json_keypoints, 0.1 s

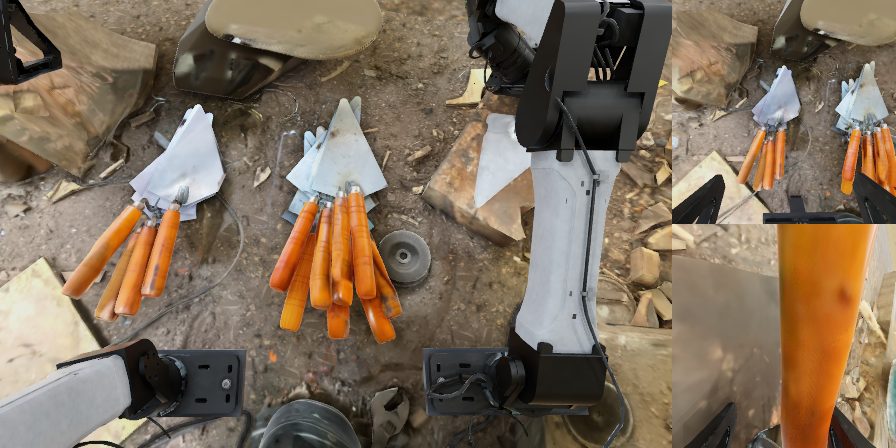R 464 -372 105, -13 -77 -63, -54 -47 69, 65. L 272 271 423, 44 -2 -90, 0 -100 2, 95. Camera 59 -4 667, 29 0 -96, -1 -100 0
{"right": {"points": [480.1, -279.7, 180.1, 487.3, -351.5, 75.2, 441.0, -391.8, 134.0]}, "left": {"points": [218.3, 273.6, 530.5, 271.6, 213.9, 424.3, 271.6, 328.4, 421.7]}}

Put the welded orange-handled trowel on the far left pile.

{"right": {"points": [480.1, -284.3, 202.1, 479.6, -367.3, 113.0, 456.0, -387.0, 141.3]}, "left": {"points": [218.2, 273.6, 530.5, 271.5, 213.8, 424.3, 271.5, 328.4, 421.7]}}
